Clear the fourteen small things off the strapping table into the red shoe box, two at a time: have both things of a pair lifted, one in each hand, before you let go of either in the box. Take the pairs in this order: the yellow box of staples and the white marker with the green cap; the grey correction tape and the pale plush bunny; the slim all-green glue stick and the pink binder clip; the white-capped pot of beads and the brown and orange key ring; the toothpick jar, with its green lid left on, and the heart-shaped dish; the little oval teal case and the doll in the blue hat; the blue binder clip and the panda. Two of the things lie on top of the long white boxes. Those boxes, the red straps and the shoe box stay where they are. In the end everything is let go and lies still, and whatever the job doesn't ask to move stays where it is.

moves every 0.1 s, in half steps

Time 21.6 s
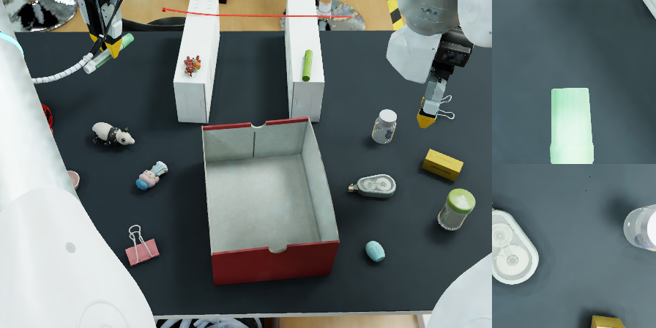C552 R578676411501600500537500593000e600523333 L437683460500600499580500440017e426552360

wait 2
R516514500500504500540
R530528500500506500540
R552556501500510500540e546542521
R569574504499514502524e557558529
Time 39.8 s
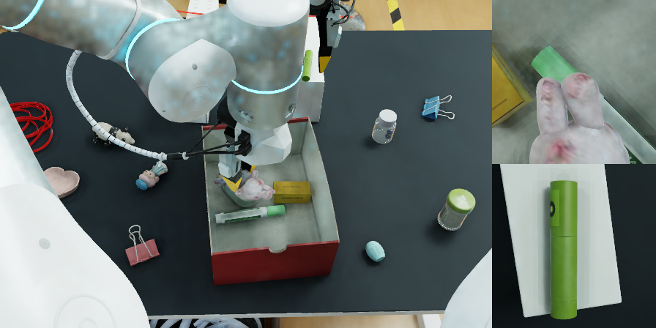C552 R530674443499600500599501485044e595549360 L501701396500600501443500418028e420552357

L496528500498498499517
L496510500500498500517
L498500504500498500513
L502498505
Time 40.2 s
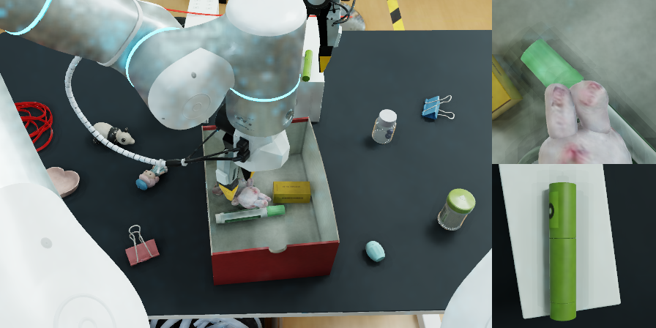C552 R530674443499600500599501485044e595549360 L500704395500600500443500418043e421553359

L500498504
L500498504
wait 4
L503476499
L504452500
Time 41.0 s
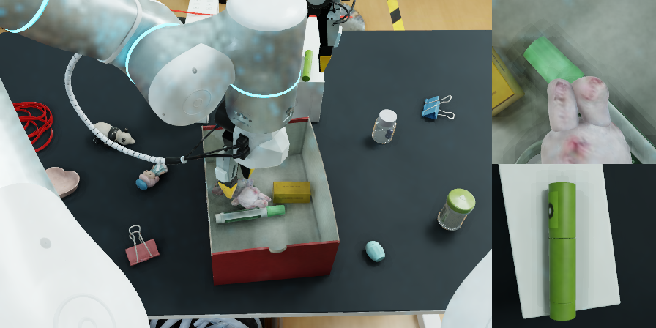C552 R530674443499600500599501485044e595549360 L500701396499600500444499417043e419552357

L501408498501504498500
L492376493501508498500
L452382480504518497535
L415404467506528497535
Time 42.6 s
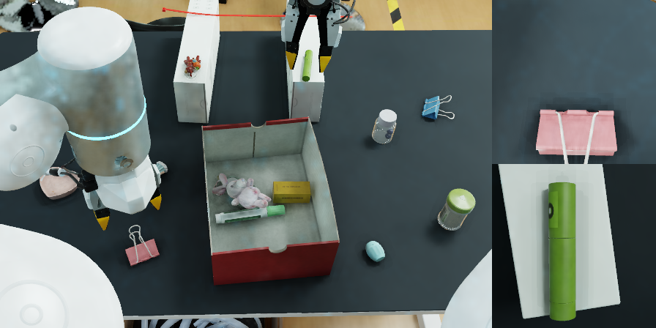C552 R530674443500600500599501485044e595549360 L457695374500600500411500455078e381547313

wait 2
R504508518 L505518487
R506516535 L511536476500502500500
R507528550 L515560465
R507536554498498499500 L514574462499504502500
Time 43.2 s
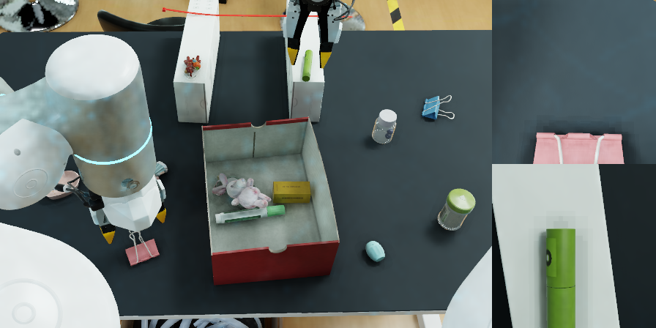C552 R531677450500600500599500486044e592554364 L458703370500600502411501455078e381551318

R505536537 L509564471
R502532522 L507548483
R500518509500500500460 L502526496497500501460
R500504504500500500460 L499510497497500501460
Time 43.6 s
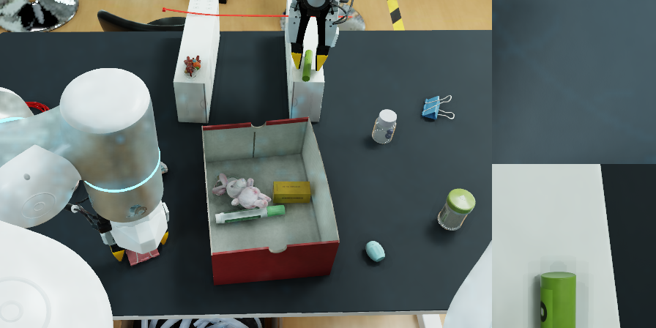C552 R532683454501600499599499486021e589558367 L460711367500600501410500456058e382556325

R498498504502500501473 L498502499500500500460
R499498502502500501487 L498500499500500500460
R498498499500500500488 L498500499500500500460
R498498499500500500488 L499502497500500500460
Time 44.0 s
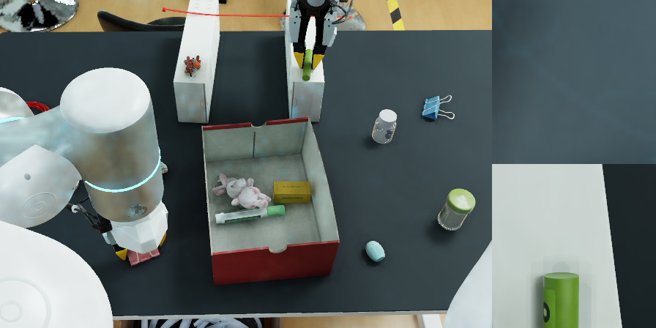C552 R532683454500600500599500486014e589558367 L460711368500600501410500456052e382556325

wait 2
R498478492 L498490499
R497458485500498500490 L498480499
R488452443500490500490 L500460500
R478458403500484500490 L502444501
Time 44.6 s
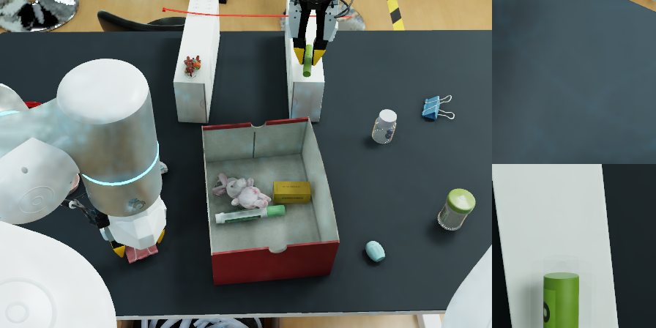C552 R530675447501600500599499490014e593552363 L459706367499600500410499457052e382553321

R469478371499480502490 L503426504
R468492363499480502490 L503414504
R473500359498480499490 L508406507503494499490
R469498362498478499490 L511406509503490499490
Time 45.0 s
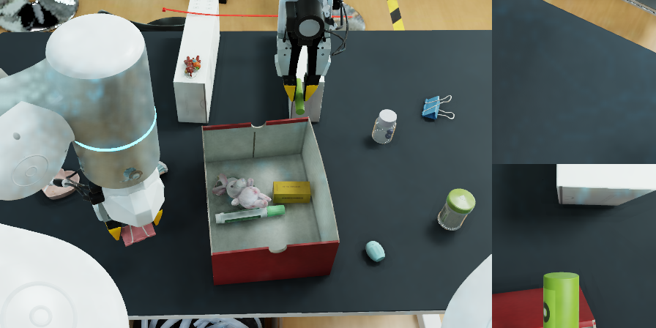C552 R525674420501600500600499503014e601544354 L460691367500600499411499454052e383542310

R466496363499478502490 L523412513504486500490
R470498364499480502490 L531416515504482500490e529450468
R473504364498480499490 L542438514503482499490
R468508363500478500490e505476475 L542460514504480502490
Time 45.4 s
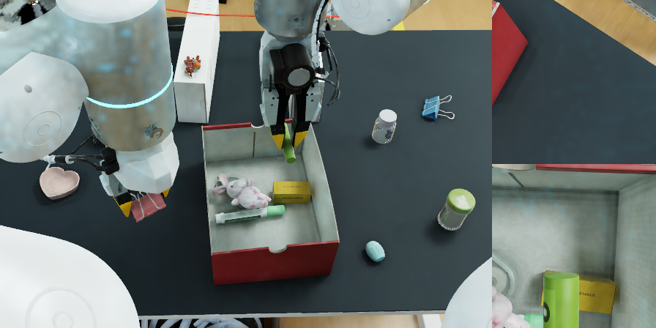C552 R518674394500600500598500517014e604539348 L466677369500600500420500440052e388534306

R471534370499480502490 L538482510502486501490
R477560376498482499490 L531494506500492500490
R490598407496486498490 L517498502
R492622432496490498490 L507498504
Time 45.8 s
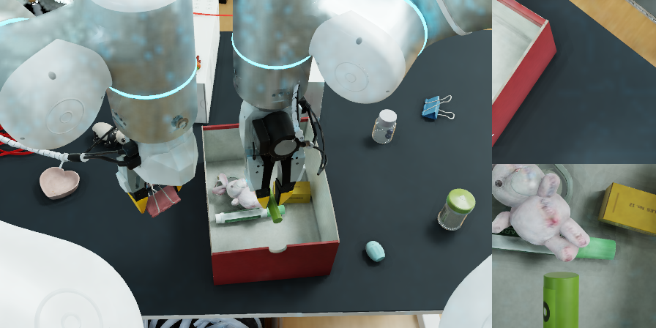C552 R513688374499600501596501528014e601540351 L471676370500600500423500436052e391533310

R505622462
R506608481
R507576495e476548539
R507554495e490538526
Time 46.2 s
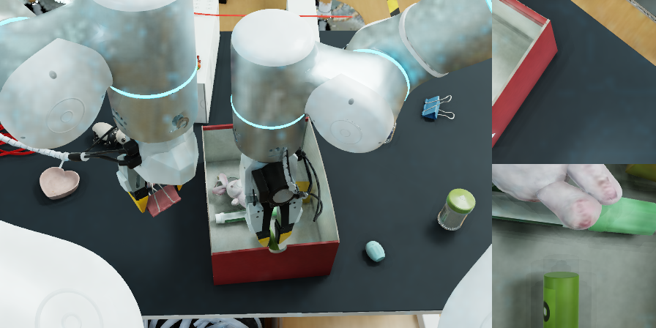C552 R514705370500600500596500529014e593549360 L471676370500600500423500436052e391533310

R500524500500500500514
R499508502500500500512
R499502502500500500508
hold
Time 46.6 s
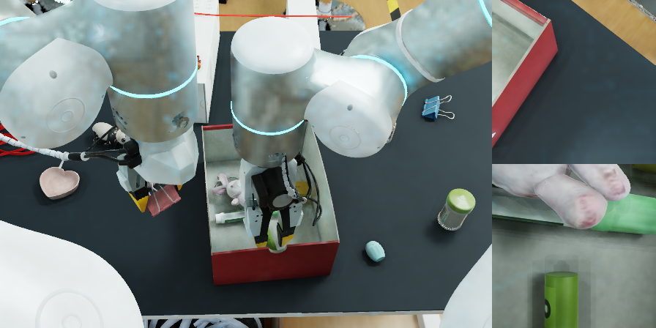C552 R514708370501600500596500529024e593551362 L471676370500600500424500436052e392533310

hold
hold
R499480502
R499460502
R496420507
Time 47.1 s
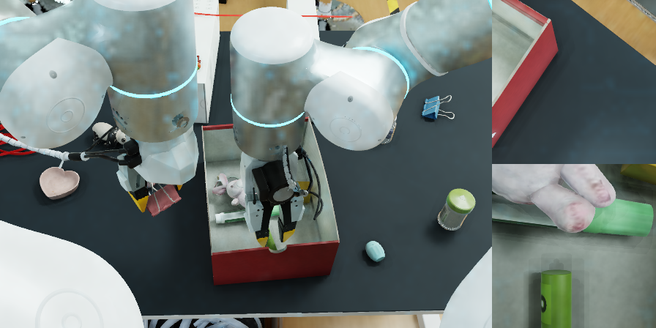C552 R515703370502600499596499529024e596548359 L471676370500600500424500436052e392533310

R500394509
R511380526
R526380540501502503500
R550402562502506501540 L517500502500490500490
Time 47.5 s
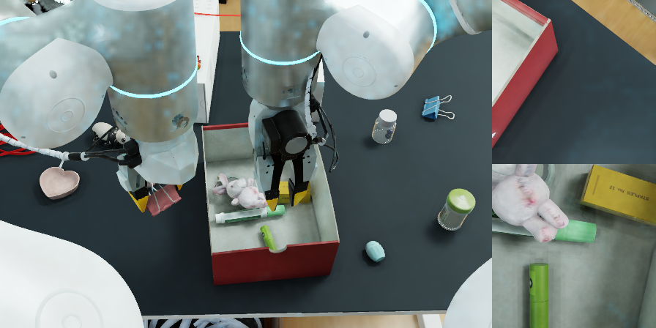C552 R517683374501600498596500529024e606540348 L471676370500600500424500436052e392533310

R566426580504506502540 L536500506500482500490
R582462591502506501528 L568502513500472500490
R591486596502508501509 L593502517500462500490
R595510593501508498500e516506491 L610504520500460500490
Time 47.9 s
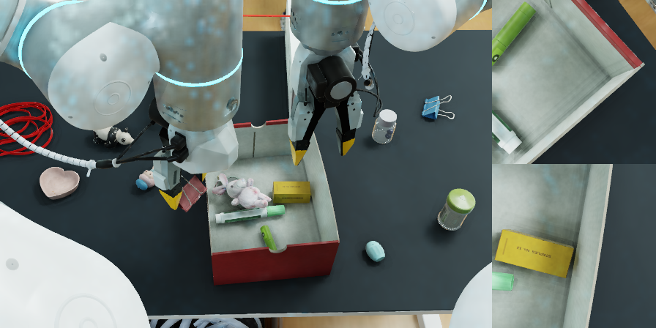C552 R532674390500600499596501527067e615538340 L481675372500600500444500417052e401531322

R592522590501508498500e508510502 L616504521500458500490
R590534589501508498500 L618506522500460500490
R588542585500508500500 L620504523501460498490
R588544585500506500500 L618512522501458498490e570544592
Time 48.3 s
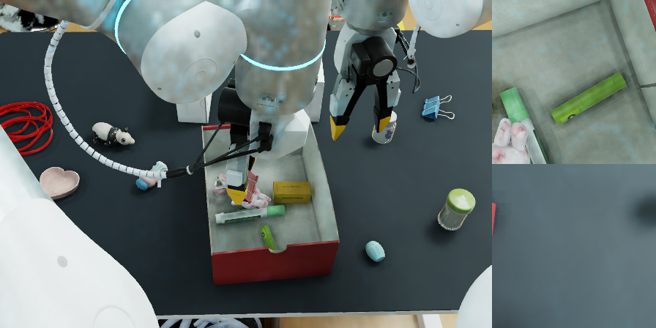C552 R552681410500600500597500523067e617544342 L505676377499600500482500402052e422532342

R588544585498506499500 L617520524501458498490e563560592
R584544583500506500500 L614548522499464497490
R583544582501506498500 L602572518501468498490
R565534561499506497500e491526525 L570602506500480500490e563594585
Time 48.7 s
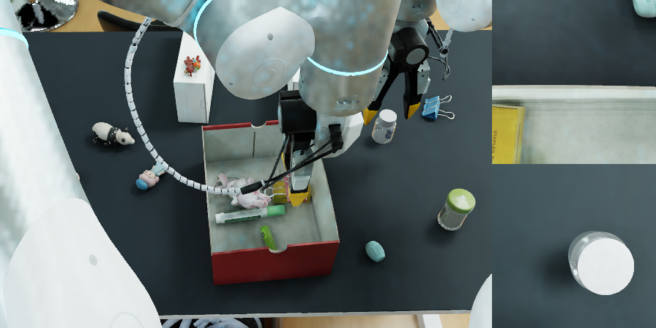C552 R568689427500600500598500520067e619552347 L523686382500600502511502401052e435543358

R544522545e489518519 L549620502497492501490e541612580
R521512521 L529614493494496499490
R506506506 L515602490
L502572492
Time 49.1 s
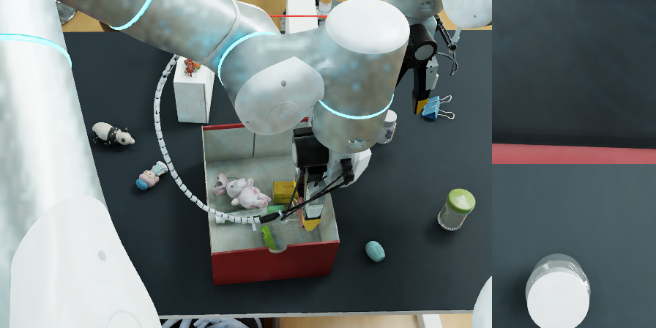C552 R572691431501600499598499519067e618554349 L529705382500600501514501401052e442558368

L498552495e495556522
L499526497499502502514e479546513
L502512496498500499509
L499506497500500500506
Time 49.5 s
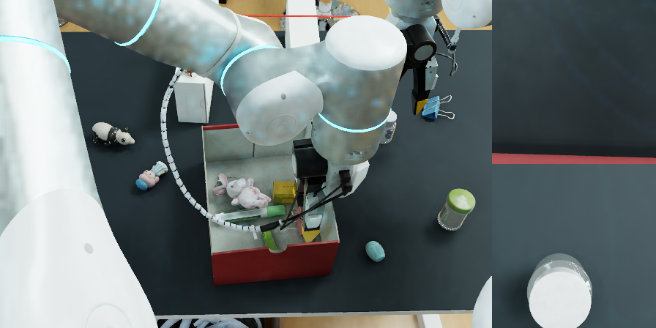C552 R572691431501600499598500519067e618554349 L529709382500600500514500401061e441565371

hold
hold
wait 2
L498478499
L498458499
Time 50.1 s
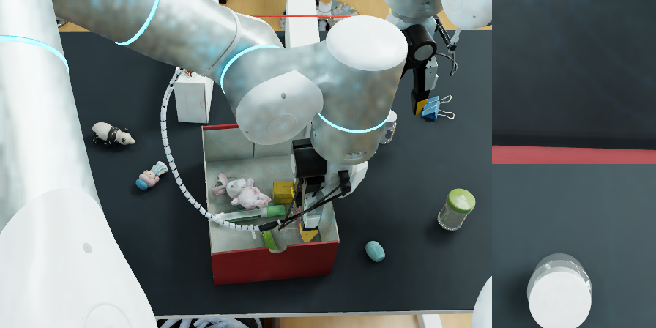C552 R572691431501600499598500519067e618554349 L528709381499600500514500401061e440565371

L497416505
L493386508501504498500
L485370528502512496500e428452456
L474370543504518497500e426454452
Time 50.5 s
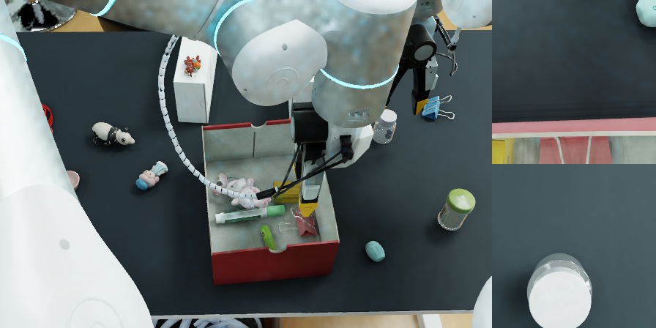C552 R572691431501600499598500519067e618554349 L527691382499600499508499400061e431557365

L461388563504526497500
L453406577503534499500
L443434590503538499500
L440452600501542498500
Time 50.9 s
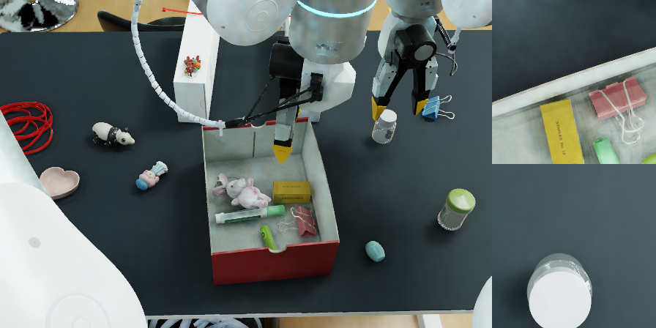C552 R572691431501600499598500519067e618554349 L519673395500600500479500402061e419551357

L433476600500542500500
L432490602503542499500
L431502599500542500500
L430508598499542502500
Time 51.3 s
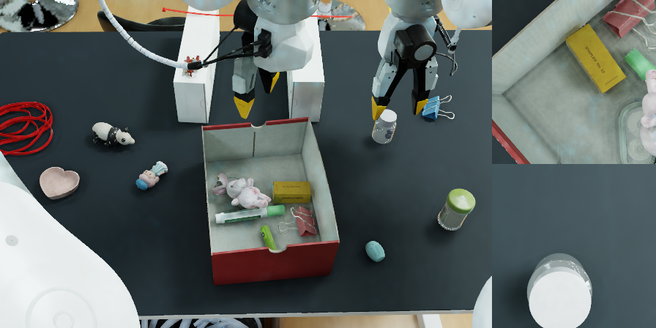C552 R572691431501600499598500519067e618554349 L507670415500600500445500417061e412553354

L431510599500542500500
L434510598500542500500
L430510598502542501500e489510499
L430510601502542501500e495510502
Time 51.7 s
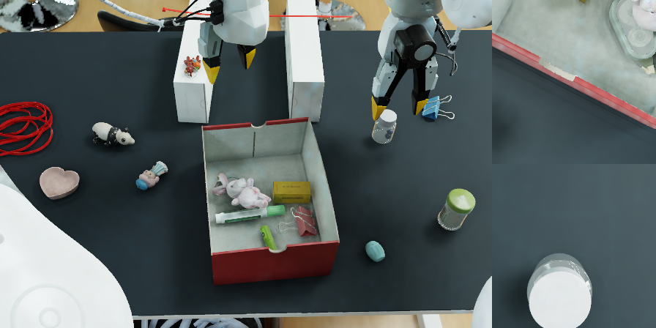C552 R572691431501600499598500519067e618554349 L494672436500600501415500447061e408556353

L432512597499542502500
L433510600500542500500
L437510598500540500500
L436512595500540500500
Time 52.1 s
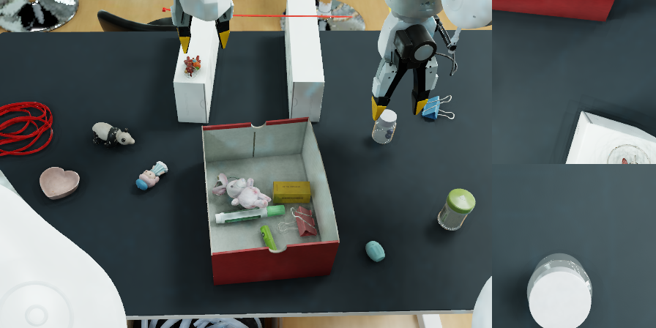C552 R572691431501600499598500519067e618554349 L482673455500600500402500481061e407560355

L452510574500530500500
L462508552500518500500
L484504525500508500500
L495504509
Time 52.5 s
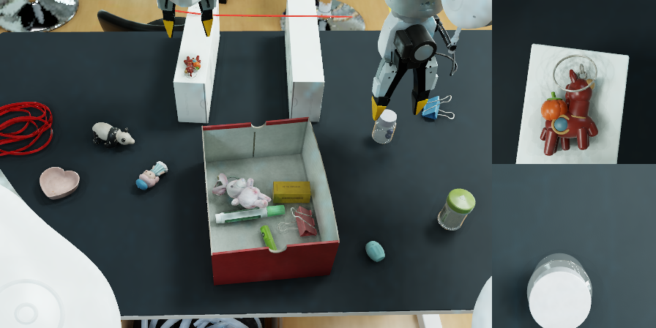C552 R572691431501600499598500519067e618554349 L476674464500600501400500493061e408564357

hold
hold
hold
hold
R497514510 L503508481
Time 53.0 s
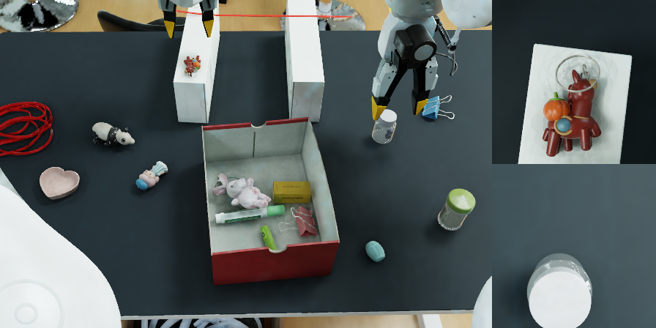C552 R572691431501600499598500519067e618554350 L476675464500600501400500492061e408564357

R494528519 L504516463
R495544522502500501500 L505528446
R495552522 L503536440
R500546512 L500536454497502501500
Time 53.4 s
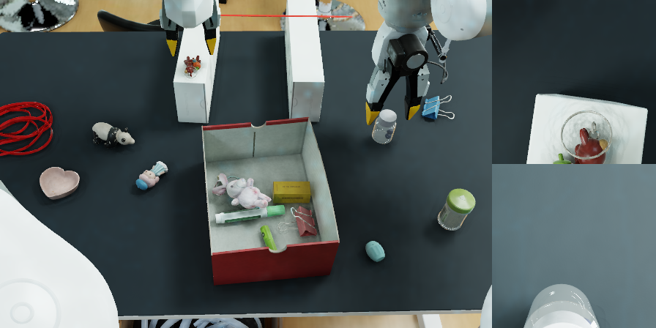C552 R571700435500600500598500519067e616560354 L478680455500600500400500492061e405564355

R499534506 L500534470
R500516504500500500460 L499518490500502500460
R501506503500500500460 L498508495500502500460
R501500503502500501460 L502502496500502500460
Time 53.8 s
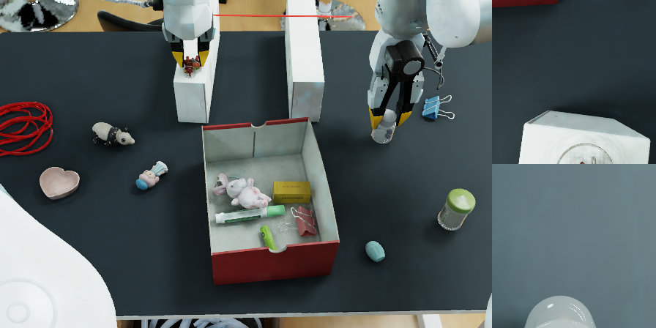C552 R571703436500600500598500519038e615562356 L477683453500600500400500493029e404564354

R500500500502500501463 L501500498500502500471
R500500500500500500463 L501500498500500500472
R501500498500500500463 L501500498500500500472
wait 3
R500478500 L500486500
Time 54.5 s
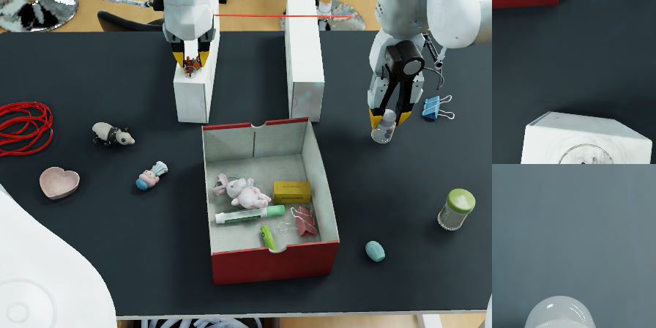C552 R571703435500600500598500519038e615561355 L477683453500600500400500493029e404564354

R500456500 L500472500
R494416499 L504444497500490500490
R489388494 L507426495500480500490
R466384474 L519430486503462499490
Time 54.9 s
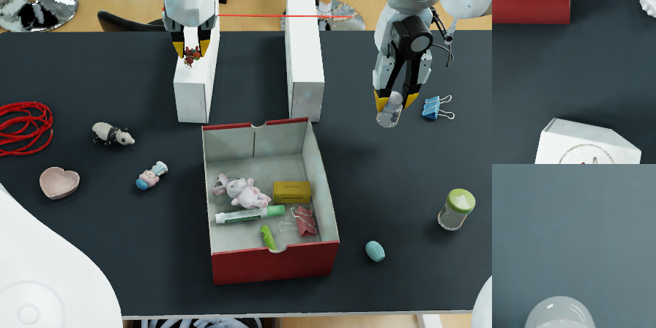C552 R571689434500600499598500519038e617554350 L478675451499600498401499486029e404561352

R446392452502504501490 L527446476503446499490
R424426423 L533472461501442498490
R414450411502502501490 L536486460500440500490
R409476400e477446471 L534496459500440500490e530470503
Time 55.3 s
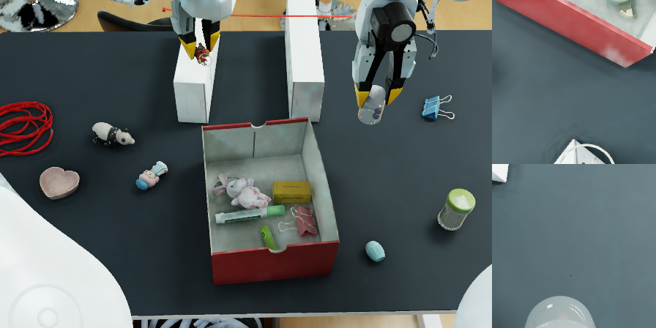C552 R555673419500600501599500515038e616541341 L483668444500600500422500437029e407555351

R409488400499500502490e470452479 L535496462502440501490
R410496398498502499490 L533502457499440502490
R409498400498502499490 L537500459500440500490
R407498400500502500490 L537500461500438500490
